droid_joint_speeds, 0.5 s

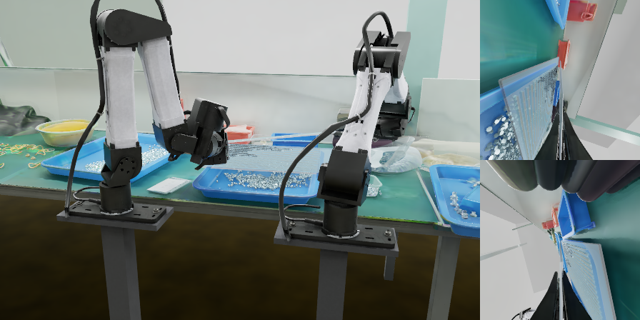R joints -16 134 92 -27 -75 31, 493 -197 97, 35 91 -22, -22 -15 -96, 4. L joints -50 92 12 60 -49 -114, 294 83 100, 97 4 -22, 22 15 97, 4. Camera -807 -226 418, 93 22 -30, 23 -97 0

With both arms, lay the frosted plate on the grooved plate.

[0.03, 0.06, 0.23, -0.45, 0.35, -0.29, 0.99, 0.02, -0.07, 0.11, -0.44, 0.10, 0.00, 0.98]
